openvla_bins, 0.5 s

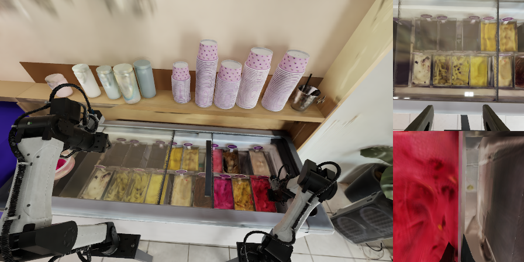R 457 408 963, -5 49 87, 100 8 1, 5. L -367 56 604, 0 26 97, 100 4 -1, 55. Camera 836, 3 -68 -73

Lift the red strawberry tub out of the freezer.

129 95 91 125 126 128 0 128 128 128 128 128 128 99
